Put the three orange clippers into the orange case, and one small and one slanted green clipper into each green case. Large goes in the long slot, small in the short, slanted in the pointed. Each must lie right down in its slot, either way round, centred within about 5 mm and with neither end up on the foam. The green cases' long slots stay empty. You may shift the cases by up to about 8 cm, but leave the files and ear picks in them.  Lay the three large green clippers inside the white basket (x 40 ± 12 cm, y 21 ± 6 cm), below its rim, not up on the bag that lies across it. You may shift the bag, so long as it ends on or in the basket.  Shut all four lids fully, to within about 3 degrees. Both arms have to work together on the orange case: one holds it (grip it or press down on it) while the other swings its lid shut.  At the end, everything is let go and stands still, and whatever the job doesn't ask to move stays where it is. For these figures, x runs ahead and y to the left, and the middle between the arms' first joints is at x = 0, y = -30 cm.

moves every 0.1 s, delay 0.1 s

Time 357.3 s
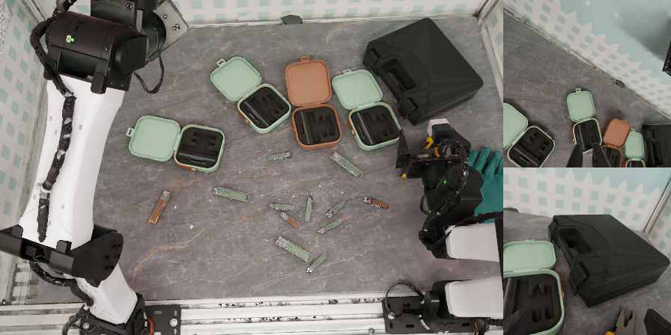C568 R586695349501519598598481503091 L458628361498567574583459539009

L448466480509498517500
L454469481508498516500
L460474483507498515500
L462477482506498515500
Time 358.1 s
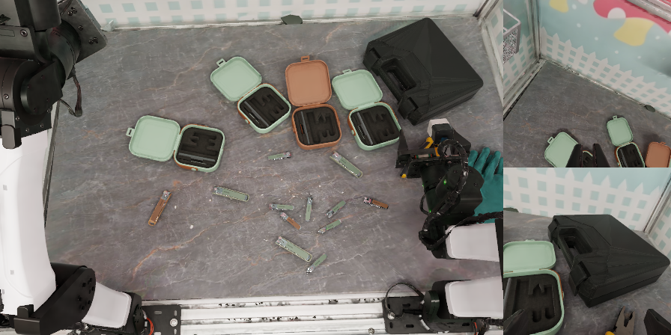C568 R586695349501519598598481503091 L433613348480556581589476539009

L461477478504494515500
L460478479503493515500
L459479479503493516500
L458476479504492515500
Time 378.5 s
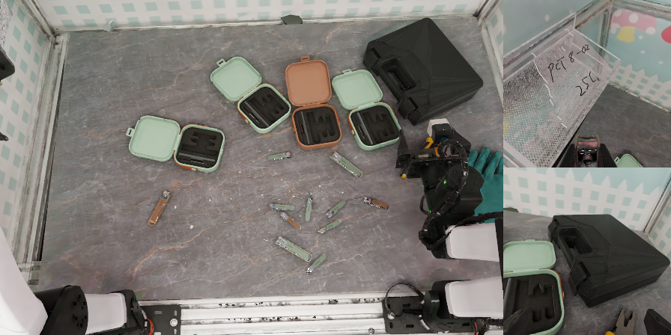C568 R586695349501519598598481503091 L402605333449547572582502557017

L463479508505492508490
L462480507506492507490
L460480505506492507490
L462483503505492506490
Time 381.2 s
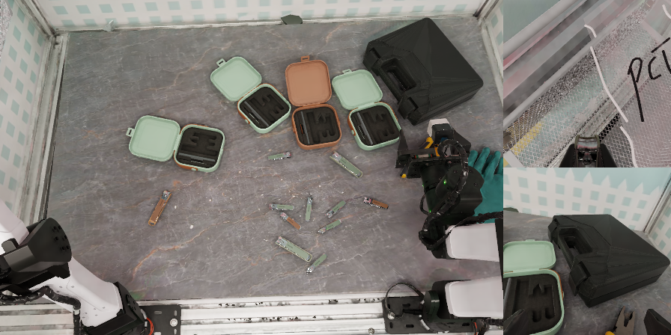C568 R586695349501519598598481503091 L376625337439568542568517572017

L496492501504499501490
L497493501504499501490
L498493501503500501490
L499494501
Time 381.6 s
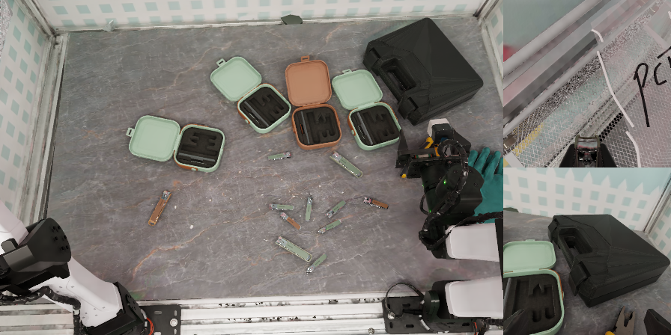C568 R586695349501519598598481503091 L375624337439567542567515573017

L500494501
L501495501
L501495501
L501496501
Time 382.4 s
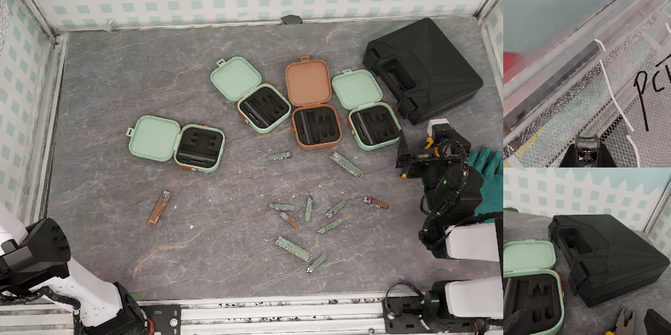C568 R586695349501519598598481503091 L374623337438565543566514574017

hold
L501502500
L501502500
L501502500
L501502500
L500502500
L501502500
L501502500499500500514
L500502500499500500511
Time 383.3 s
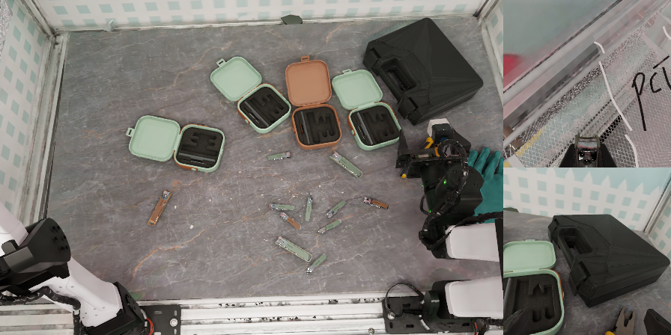C568 R586695349501519598598481503091 L375622337438565544566514573017

L500502499499500500509
hold
hold
hold
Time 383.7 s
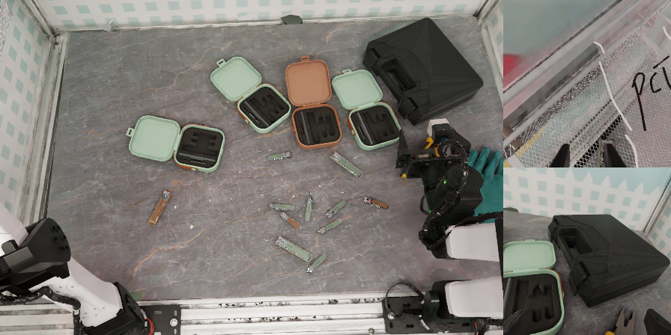C568 R586695349501519598598481503091 L375622337438565544566514573028

L501497499500500501500
L501492498502501502500
L503480496505502504500
L505468493509502507500
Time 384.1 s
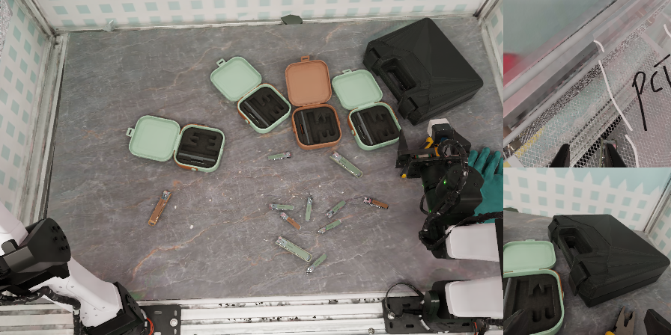C568 R586695349501519598598481503091 L374623337438565543567515573028

L514457489514506507500
L520448484519510507500
L531452482520514505500
L537460485520518503500
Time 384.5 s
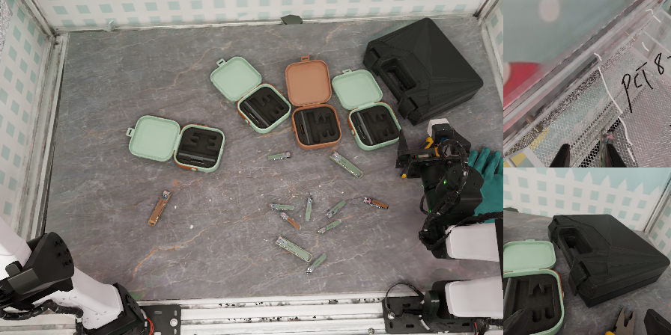C568 R586695349501519598598481503091 L378614333437557553570511571028

L530473494515516501500
L533481502511516500500
L538488508507517500500
L540495508504517499500
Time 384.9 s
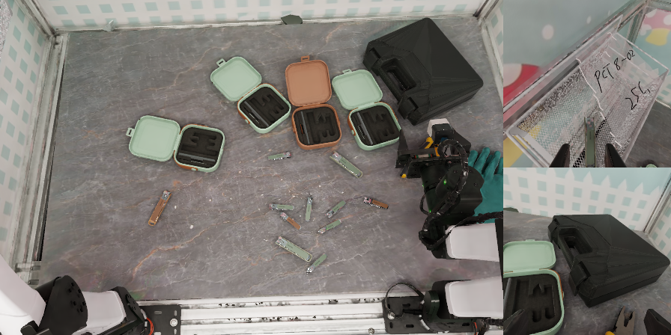C568 R586695349501519598598481503091 L387606328443548567577504563028

L544495504503517499500
L545493501503516499500
L545495500502516498500
L544502504500514495500
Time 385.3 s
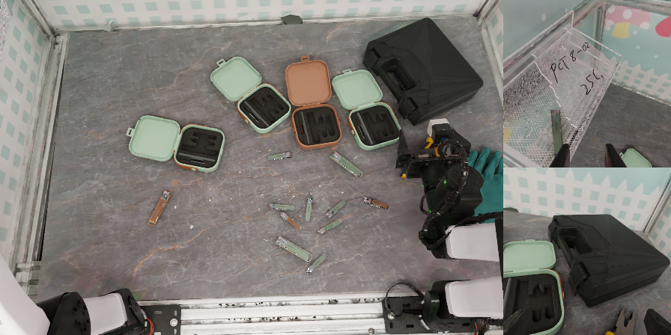C568 R586695349501519598598481503091 L400606330456548576587502549028

L543509509498513492500
L542513512497512490500
L539516518497509487500
L536520523496506485500
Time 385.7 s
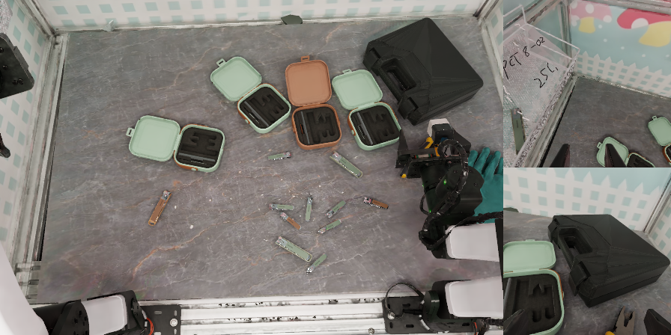C568 R586695349501519598598481503091 L414606333471549582594498534028

L535522527495504484500
L534523528494503484500
L534522527494501484500
L532519525496500484500
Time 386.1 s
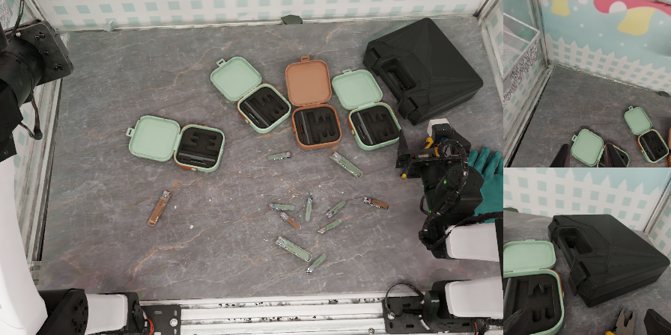C568 R586695349501519598598481503091 L425612341483555582595488528028

L532517523496499484500
L533516522496499484500
L533516523496499485500
L534517523496499485505
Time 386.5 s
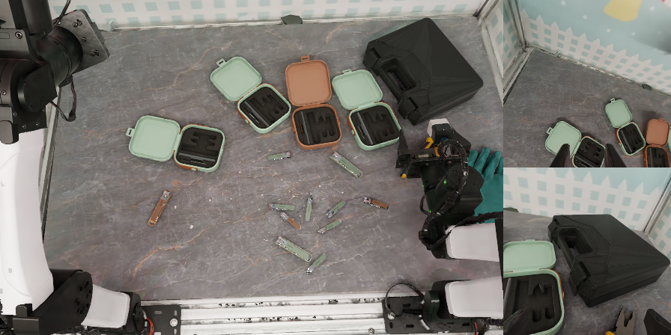C568 R586695349501519598598481503091 L436620349493563578593476528028

L535518521496498485505
L534515519497498486500
L536514519497498487500
L537515519496497487500
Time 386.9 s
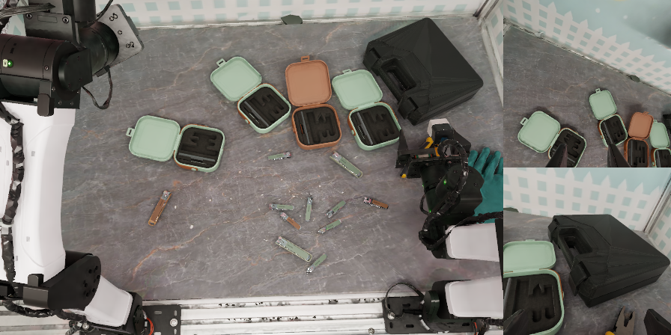C568 R586695349501519598598481503091 L447627355500568573590468530032

L536515518496497487500
L536517516496497488500
L536518514495497488500
L535516513496497489500
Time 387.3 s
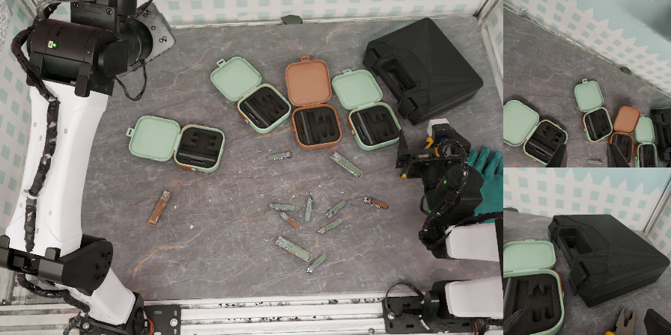C568 R586695349501519598598481503091 L458634359506572569586462533032

L537518513495497489500
L538520511495496489500
L536517510495496490500
L537519508495496490500
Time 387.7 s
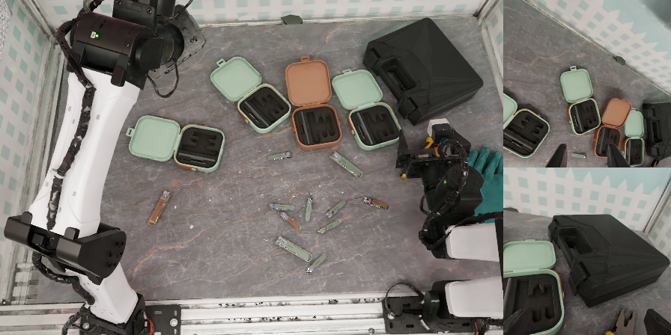C568 R586695349501519598598481503091 L469641362511576564583457537032

L538520508494496490500
L535520506494496491500
L537522505494496491505
L537523503493496491505
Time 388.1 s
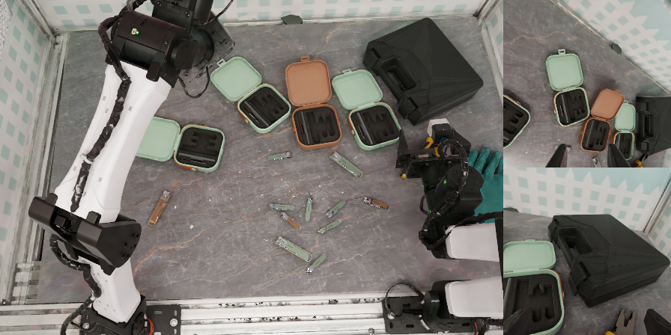C568 R586695349501519598598481503091 L480648363515579559579454541033

L534520502494496492500
L536522501493496492500
L537524500493496493500
L534521499494496493500
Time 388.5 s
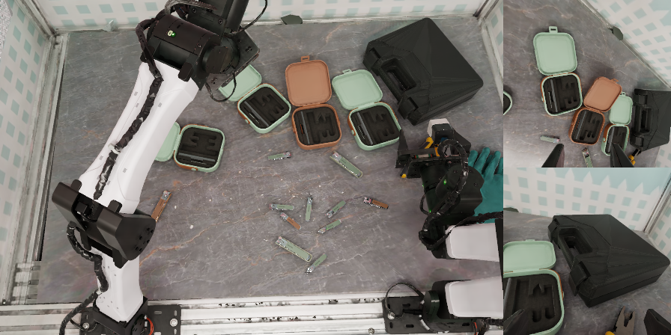C568 R586695349501519598598481503091 L491655363518582554575453546037

L535523497493496493500
L536524496493495494500
L533523497493495494500
L534525495493495495500
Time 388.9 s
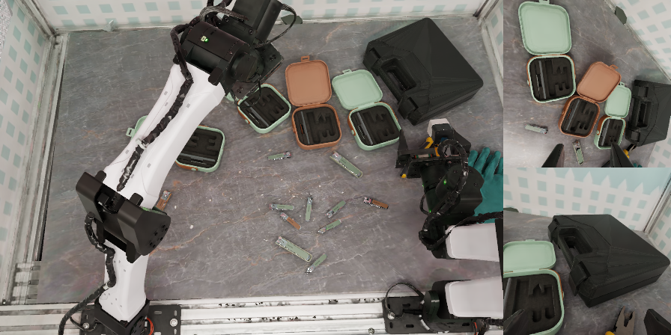C568 R586695349501519598598481503091 L501662361521584549572453551037

L533526493492495495500
L530523494493495495500
L532525491493495495500
L533527489492495496500
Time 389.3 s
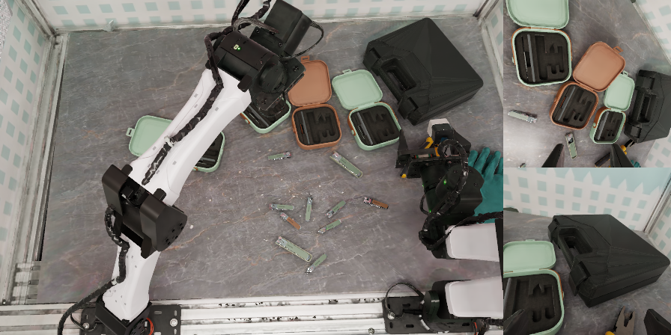C568 R586695349501519598598481503091 L511669359522587545569454556037

L529525490493495496500
L530528488492495497505
L529530486492494497505
L526527488493495498500
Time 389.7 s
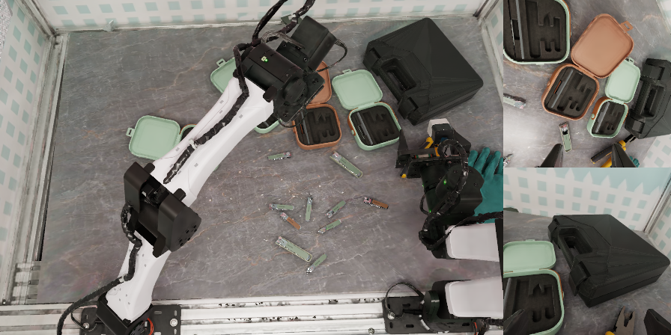C568 R586695349501519598598481503091 L520676355523589540566455560040

L528528486492495498500
L529530484492495498500
L524527486492495498500
L524529482492495499500
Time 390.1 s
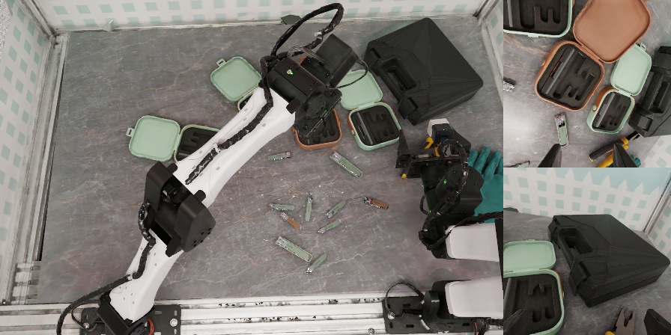C568 R586695349501519598598481503091 L529683351524590536564458564041

L525531481492494499500
L522527483493494499500
L521529483493495500500
L518528485493495500500
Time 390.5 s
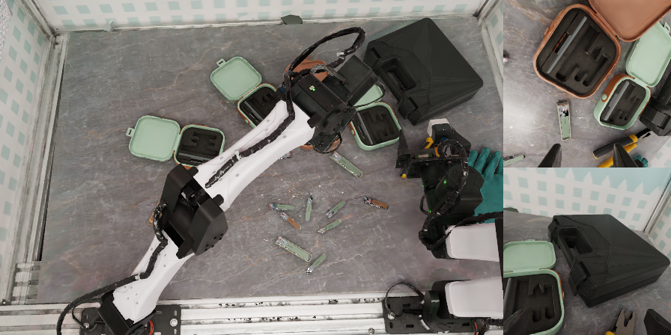C568 R586695349501519598598481503091 L537691345523592531562462569041

L516527488494495501500
L512523490494495501500
L508522493495496502500
L503521494495497503500
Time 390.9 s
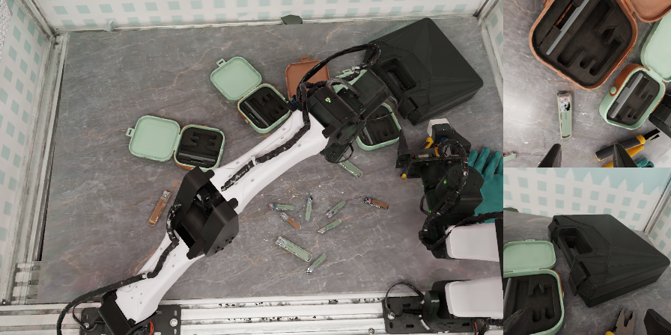C568 R586695349501519598598481503091 L542697342523593528560464572041

L500521495495498503500
L498521495495498504500
L499521494495498504500
L499521494495498504500
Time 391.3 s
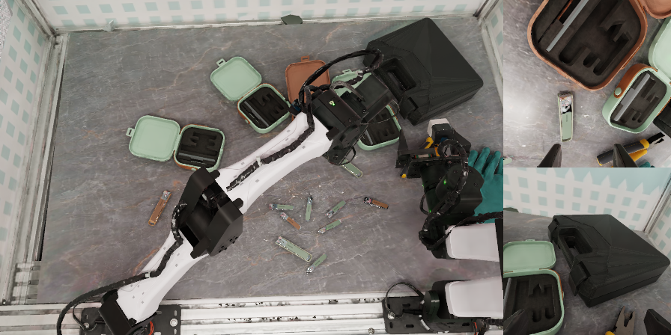C568 R586695349501519598598481503091 L543699342522594527559465573041

L499521494495499504500
L498519494496499504500
L498515495496499503500
L498513495496499503500
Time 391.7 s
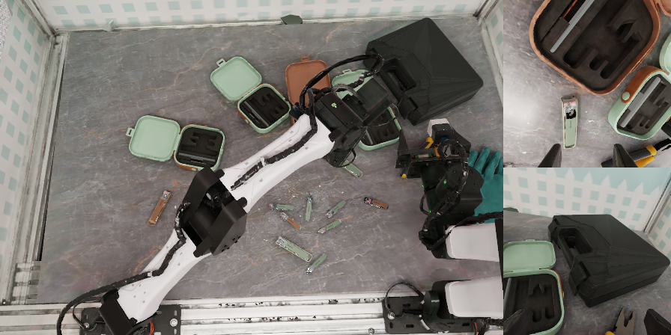C568 R586695349501519598598481503091 L543703341520594526559467574041

L498513495496499503500
L498513495496499503500
L497512495496499503500
L497511495496499503500
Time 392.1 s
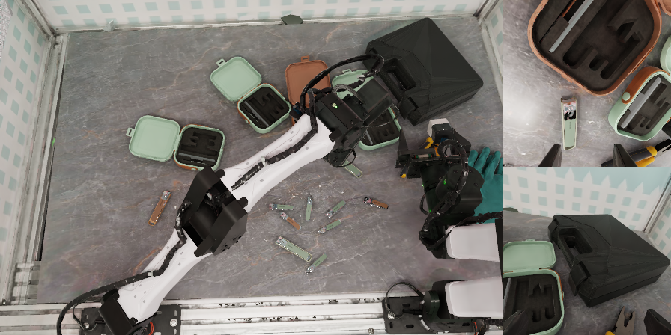C568 R586695349501519598598481503091 L543703342520594526559467574041

L497510495497499502500
L497507496
L498504497
L499500498
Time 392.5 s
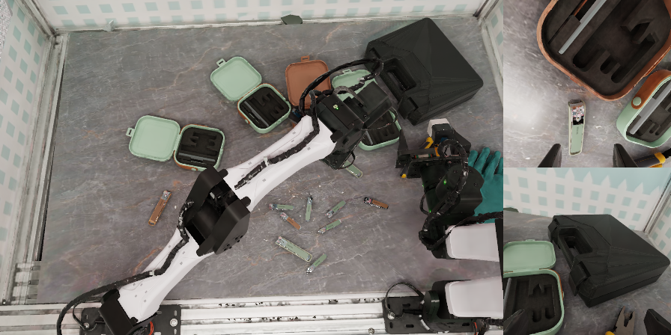C568 R586695349501519598598481503091 L543706341518595524559470575041

hold
hold
L500497500
L501495501
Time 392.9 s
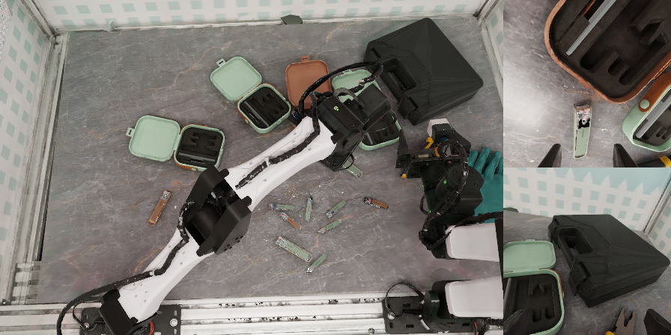C568 R586695349501519598598481503091 L542707340517596522559472576041

L502493502
L502490502
L502490502
L502492502
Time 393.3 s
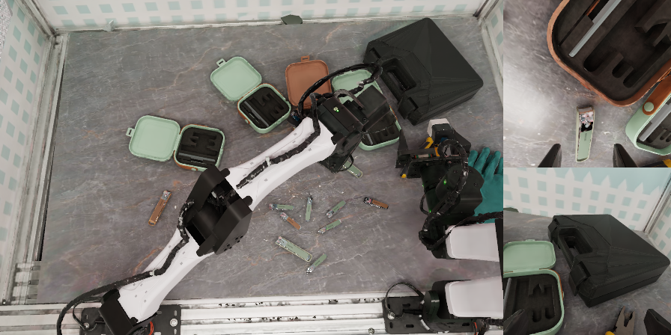C568 R586695349501519598598481503091 L542708340516596522559473576041

L502495502
L502502503501502499500
L502508503501503499500
L501510502501503500500
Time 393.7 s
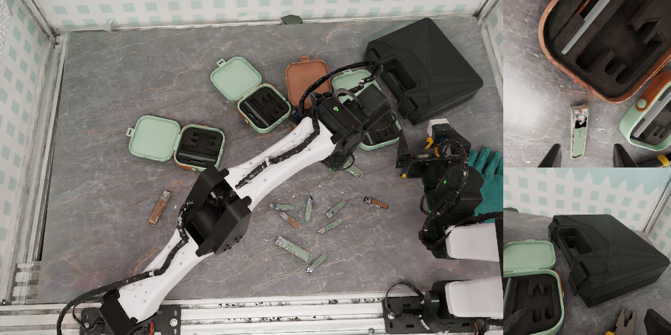C568 R586695349501519598598481503091 L543708340518596523559470575041

L500510502501503500500
L501507503502503499500
L501507504502504499500
L502505504502504499500
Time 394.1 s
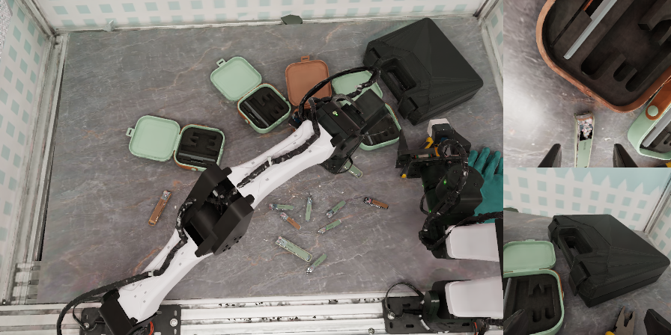C568 R586695349501519598598481503091 L543712340518596523560471574041

L503504504502504499500
L502504503501503499500
L500504502
L499503501
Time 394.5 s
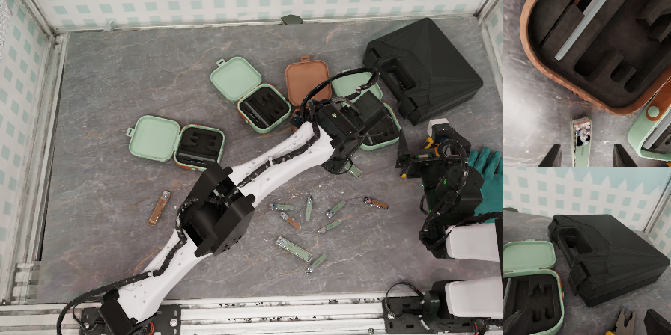C568 R586695349501519598598481503091 L544713341520595524561469573041

L498502501
L498502501
L498501501
L498499502
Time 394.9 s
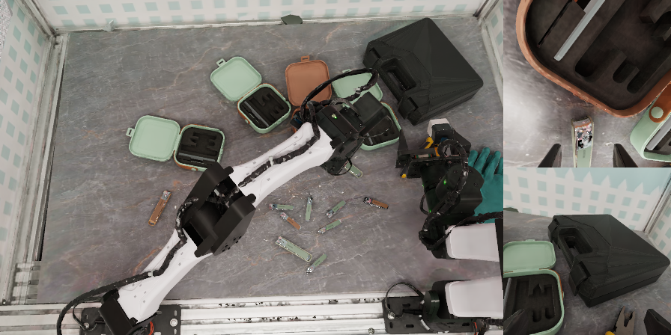C568 R586695349501519598598481503091 L544714341520595523562469572041

L498499502
L498499502
L499500501
L499500501
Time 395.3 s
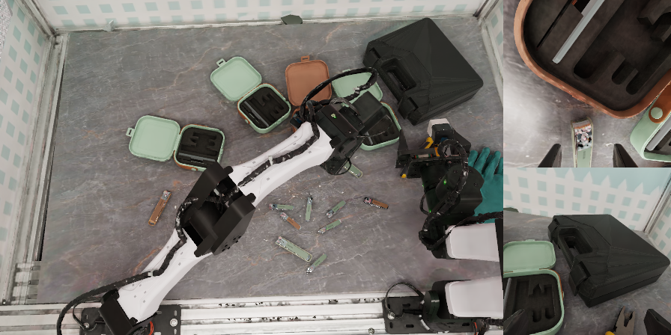C568 R586695349501519598598481503091 L544714341520595523563469571041

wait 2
L500494500
L500490500
L500482499
L500475500
L500483500500498500500
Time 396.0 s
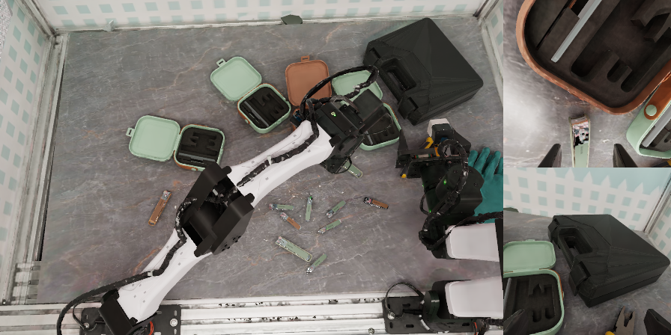C568 R586695349501519598598481503091 L544712341521595523563469571041

L498496500499497501500
L496509499498496502500
L497512499498497502500
L497512499498497502500
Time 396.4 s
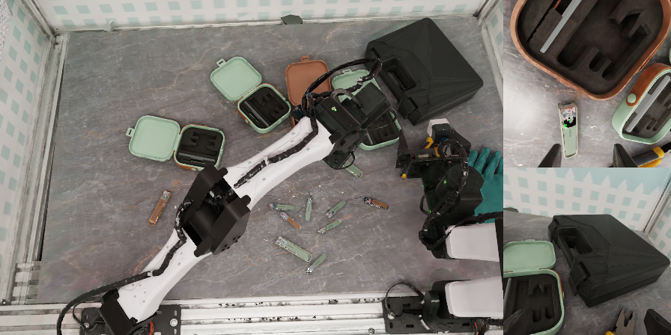C568 R586695349501519598598481503091 L545707342522594525562467571041

L498511500499498502500
L499509500499498502500
L499509500
L499509500
L499509500
L499508500
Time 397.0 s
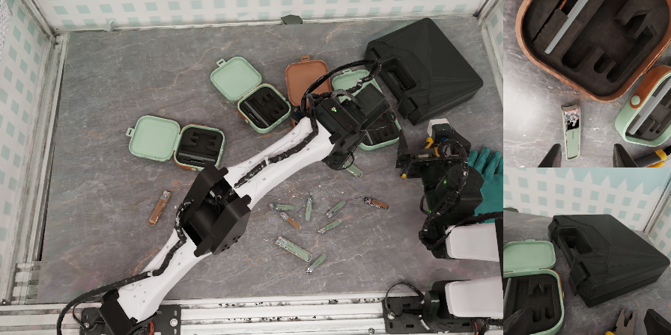C568 R586695349501519598598481503091 L544708341522594524561467572041

L499508500
L499508500
L499509500
L498509499
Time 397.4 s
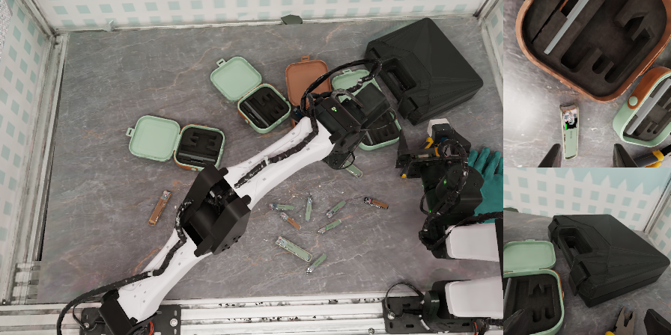C568 R586695349501519598598481503091 L544708342521594525560467573041

L499507499
L499502499
hold
hold
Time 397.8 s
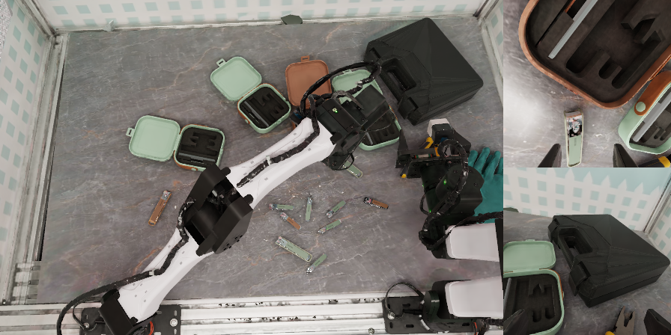C568 R586695349501519598598481503091 L544709342520595524561469573041

L500502499
L499504499
L498508499
L498511499500501500500
L500506500
L502500502501502498500
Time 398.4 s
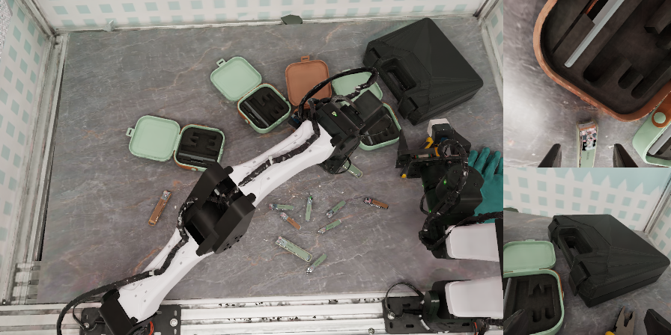C568 R586695349501519598598481503091 L542714340517596522561472574041

L503498503502502497500
L502499502502502498500
L502500502501502498500
L502497502501503498500
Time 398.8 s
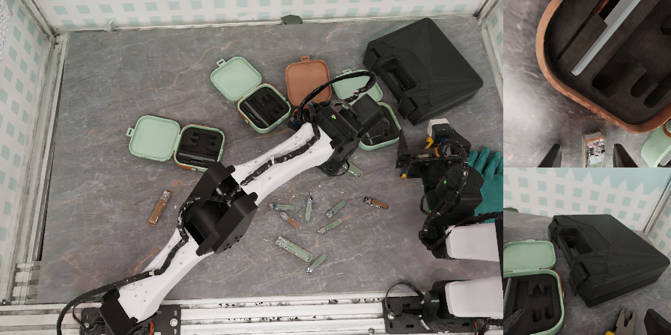C568 R586695349501519598598481503091 L542717340517596522562473574041

L502496502502503497500
L502496502501502498500
L501495502501502498500
L501495502
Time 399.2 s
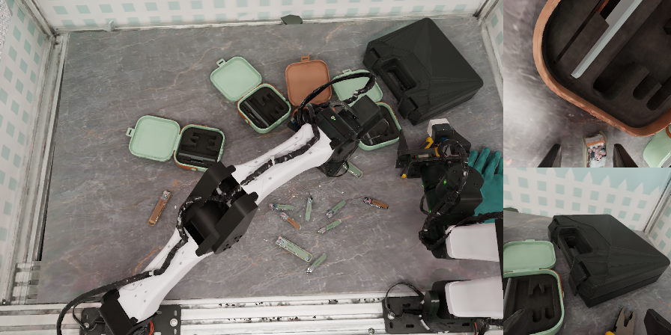C568 R586695349501519598598481503091 L542718340517596522562472573041

L501495502
L501495502
L501495502
L501495502
L501495501
